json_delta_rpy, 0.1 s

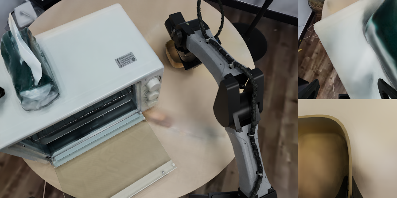R 512 -206 39, 23 -35 -91, -95 -30 -12, 5. L 271 356 306, 46 1 -89, 2 -100 0, 93. Camera 58 -3 730, 40 -4 -92, -5 -100 2

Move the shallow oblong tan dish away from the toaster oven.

{"right": {"position": {"x": 0.6, "y": -2.5, "z": 12.9}, "grip": 0.00}}
